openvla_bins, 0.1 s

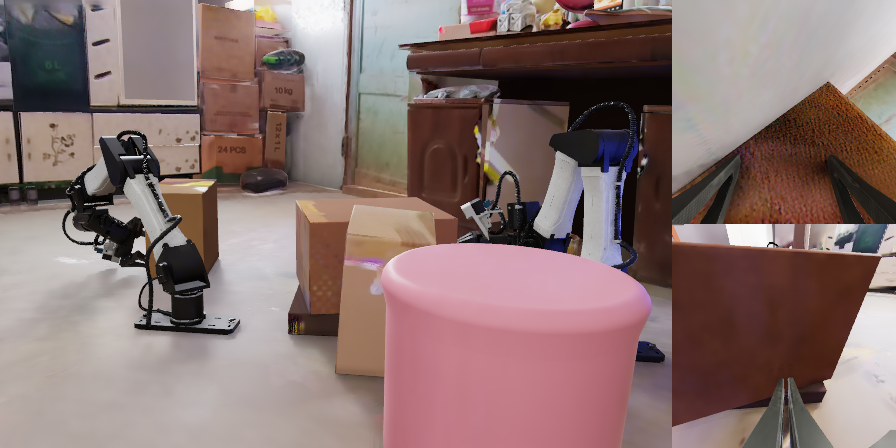R 249 61 1293, -99 6 13, 12 -19 97, 5. L -491 73 1537, 64 48 60, -3 -77 64, 89. Camera 439, 2 -98 -20

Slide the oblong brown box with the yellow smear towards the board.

128 128 128 128 128 128 14 148 126 126 125 133 121 244
